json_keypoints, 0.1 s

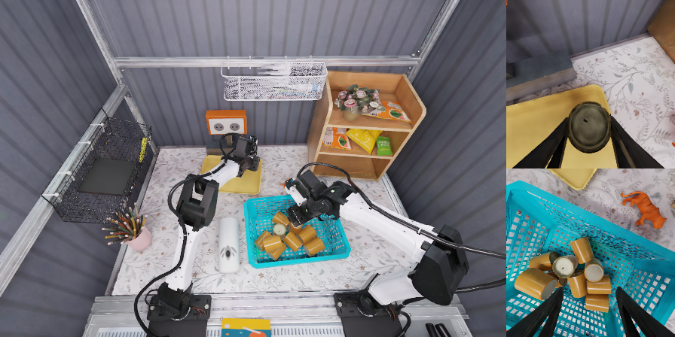R 263 -99 144, 31 20 -93, 50 -87 -2, 72. L 582 63 73, 67 -28 -69, -37 -93 2, 52. Camera -123 60 873, 63 0 -77, -2 -100 -1
{"right": {"points": [225.7, -122.5, 256.0, 240.0, -59.3, 145.1, 285.5, -138.7, 143.5]}, "left": {"points": [501.8, 96.3, 155.7, 569.3, 29.6, 73.9, 595.4, 96.1, 72.5]}}

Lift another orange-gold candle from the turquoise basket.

{"right": {"points": [223.3, -123.7, 246.5, 233.5, -66.0, 132.2, 279.1, -145.6, 132.9]}, "left": {"points": [505.4, 95.3, 161.0, 584.4, 49.0, 82.0, 595.1, 77.5, 81.8]}}
